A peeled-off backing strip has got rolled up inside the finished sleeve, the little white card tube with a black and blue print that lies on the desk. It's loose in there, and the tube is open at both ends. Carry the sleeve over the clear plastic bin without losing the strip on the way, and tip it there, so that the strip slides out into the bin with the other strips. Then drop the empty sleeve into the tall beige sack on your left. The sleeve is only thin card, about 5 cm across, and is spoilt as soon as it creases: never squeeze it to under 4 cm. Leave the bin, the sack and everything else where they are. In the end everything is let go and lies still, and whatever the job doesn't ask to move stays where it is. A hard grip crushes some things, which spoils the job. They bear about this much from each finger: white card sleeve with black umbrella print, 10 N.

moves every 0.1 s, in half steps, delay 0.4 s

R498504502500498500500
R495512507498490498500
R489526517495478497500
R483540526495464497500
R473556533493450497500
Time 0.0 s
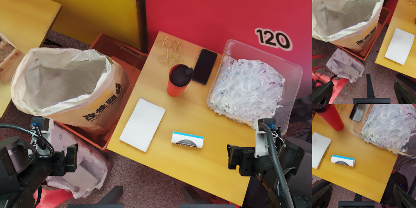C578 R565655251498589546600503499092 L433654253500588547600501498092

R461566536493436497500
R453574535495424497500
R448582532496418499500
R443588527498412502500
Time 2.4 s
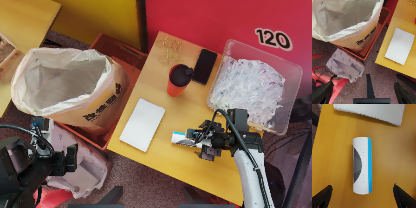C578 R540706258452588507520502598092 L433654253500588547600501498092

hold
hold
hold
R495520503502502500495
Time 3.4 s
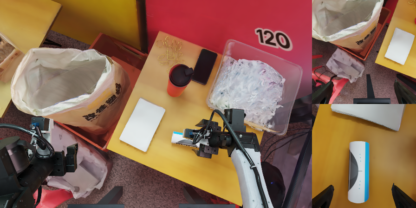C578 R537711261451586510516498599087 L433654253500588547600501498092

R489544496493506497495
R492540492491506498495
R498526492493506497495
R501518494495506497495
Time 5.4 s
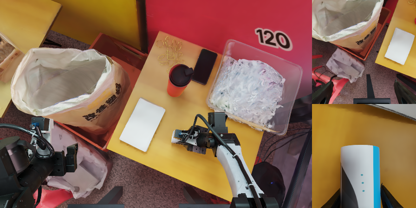C578 R532726260452587508519502598050 L433654253500588547600501498092

hold
hold
hold
R500486502
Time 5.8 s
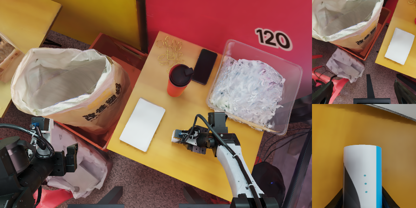C578 R532726260451587508519502598045 L433654253500588547600501498092

R500474502
R501448506
R501424512
R500398527513512501500
R501388531515524501500
R505380530513536501500
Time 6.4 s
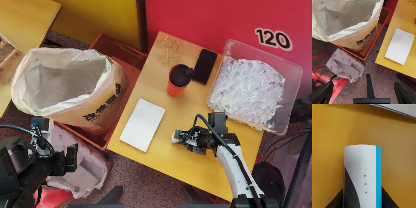C578 R532725257452588504519506598044 L433654253500588547600501498092

R509376529508542500500
R518374535506546501500
R528376541506550501500
R532396540506544501500
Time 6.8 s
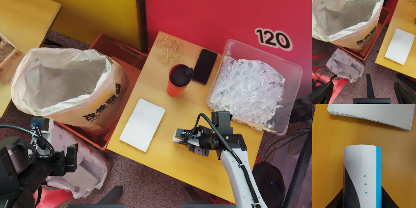C578 R533711259453588510527503596044 L433654253500588547600501498092

R533416538506538501500
R527444527506526501500
R517464519506516501500
R511476512506510501500
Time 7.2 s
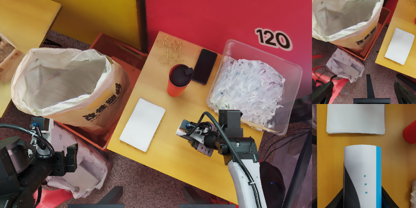C578 R535693263457588520547503588044 L433654253500588547600501498092

R509476510506506501500
R508476508506504501500
R508476508506504501500
R506480507506502501500
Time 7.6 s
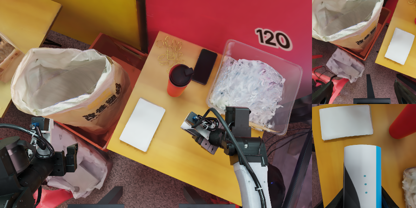C578 R537690265459588523555503583044 L433654253500588547600501498092

R503484503
R500490502
R500494502
R498500500
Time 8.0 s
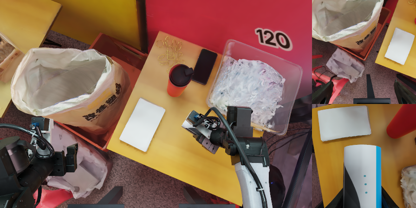C578 R538688266459588525557502582044 L433654253500588547600501498092

hold
hold
R508488506500506502500
R518478514500512502500
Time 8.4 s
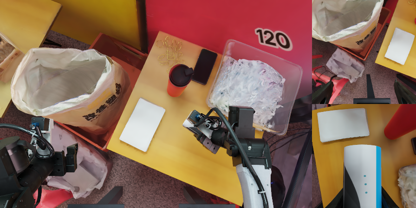C578 R538687266460587527557501582044 L433654253500588547600501498092

R536464531500522502500
R549464544498530502500
R544480539496526501500
R549498542492528500500
R555506545490532500500
R561504550492532500500
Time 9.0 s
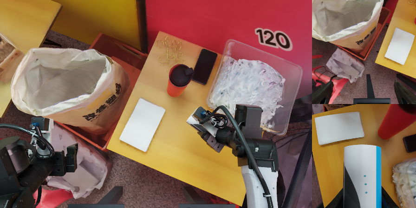C578 R543679270461586534564499577044 L433654253500588547600501498092

R565510551492534500500
R566514555492536500500
R563518551492534500500
R566520555492534502500
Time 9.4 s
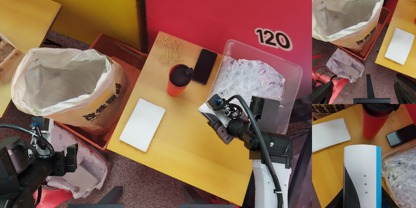C578 R552675277467586539575499566044 L433654253500588547600501498092

R571522558492536502500
R568524554494534501500
R568528556492536500500
R571528558494536499500
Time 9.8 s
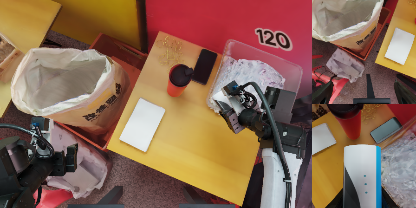C578 R561674285473586543585500552044 L433654253500588547600501498092

R568528556494536499500
R570532554492536500500
R572532557494538499500
R570534554494536501500
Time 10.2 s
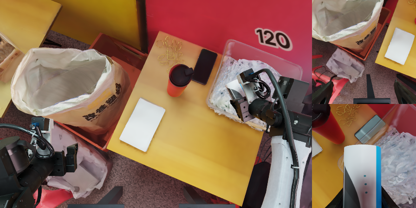C578 R572674294481586547593500537044 L433654253500588547600501498092

R571538552497534503500
R574538555503530503500
R567538552505526503500
R550532550515518503500
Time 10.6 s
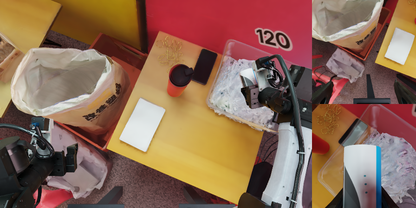C578 R583675302490586551598500520044 L433654253500588547600501498092

R533524548527510502500
R512524534530504506500
R495518513531502509500
R489492505537500510500
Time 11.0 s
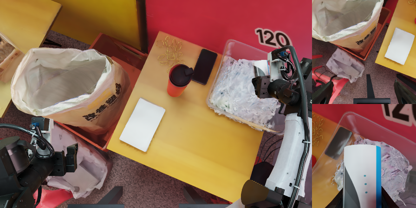C578 R593675311497581559600499507044 L433654253500588547600501498092

R485480497539500510500
R486478491537498510500
R487482489535498510500
R489472488535498510500
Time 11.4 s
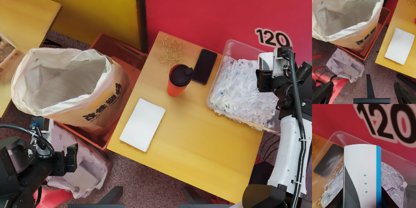C578 R597677319499565576600497504044 L433654253500588547600501498092

R489460486536498512500
R489440488538498512500
R489426488538498512500
R489430488531498511500
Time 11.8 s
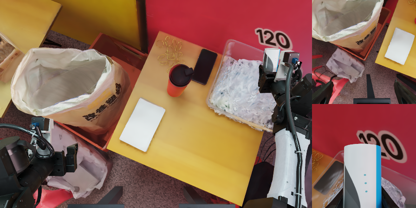C578 R596669320498543590600497504044 L433654253500588547600501498092

R491442490525498511500
R494476491512498509500
R496504493502500508500
R497520495497500507500
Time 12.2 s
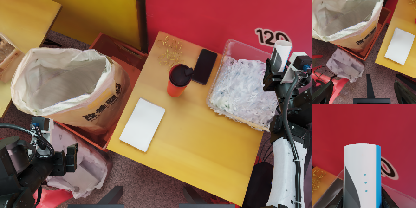C578 R596654320497518598600497504044 L433654253500588547600501498092

R499520496
R499520496
R499518496
R499514496
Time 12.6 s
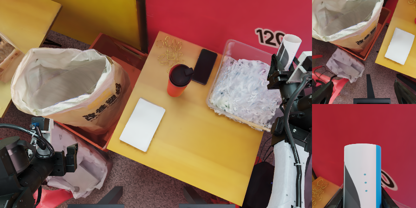C578 R595648320495511599600500505044 L433654253500588547600501498092

R499506496
hold
hold
hold
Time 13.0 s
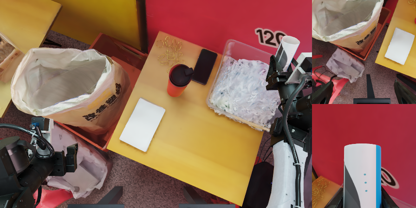C578 R595651319495513599600501505044 L433654253500588547600501498092

hold
hold
hold
hold
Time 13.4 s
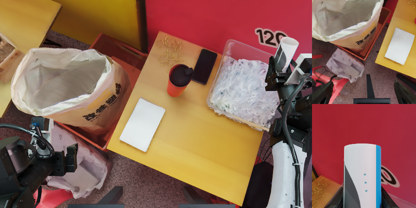C578 R595651319495512599600502505044 L433654253500588547600501498092

R494500508
R471500527500496498500
R436498553502490498500
R392496586503482497500
R346502615503476497500
R307520628502472500500
R273530627500472500500
R237534617502470502500
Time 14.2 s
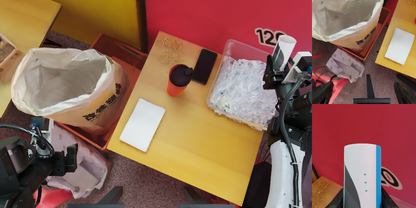C578 R588648323491510599600500509044 L433654253500588547600501498092

R203536594502470502500
R300534560500482502500
R288540540500482502500
R255540523502482502500
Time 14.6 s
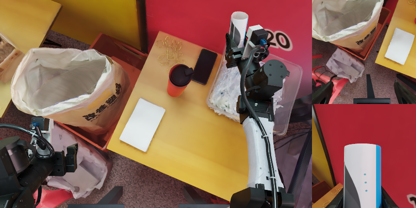C578 R549649342471507595596499529044 L433654253500588547600501498092

R201552500503476503500
R261560486498478500500
R264568461496478501500
R277558448498484502500
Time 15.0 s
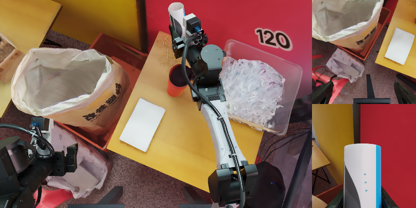C578 R510650349458503591591498542044 L433654253500588547600501498092

R264556428501484504500
R254568402498480502500
R279574394496480501500
R344566418496486501500
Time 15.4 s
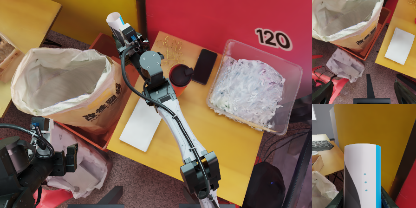C578 R465656342442500581581498558044 L433654253500588547600501498092

R410552455
R470538496
R495530513498506498500
R497528513
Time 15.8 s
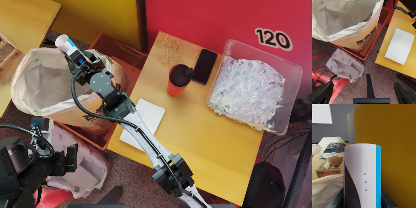C578 R425662321429498571571499571044 L433654253500588547600501498092

R494532512
R494534512
R494534512
R494534510
